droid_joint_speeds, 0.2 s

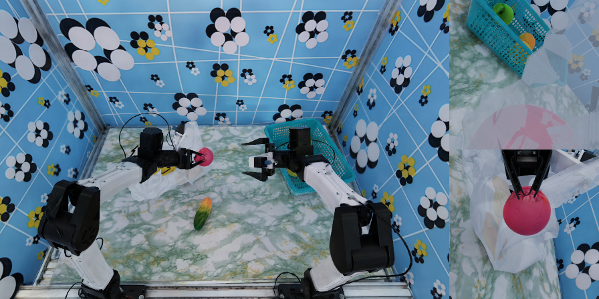R joints 7 90 64 -15 -63 -82, 366 -114 240, 26 92 -30, 74 1 67, 90. L joints -16 102 66 7 54 -21, 401 39 204, 25 -92 -29, -62 -39 68, 58. Camera -117 -46 879, 63 1 -77, 0 -100 -1

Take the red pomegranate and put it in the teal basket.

[0.05, 0.03, 0.01, 0.08, 0.03, 0.05, 0.04, 0.00, -0.01, -0.01, 0.00, 0.00, 0.00, 0.81]
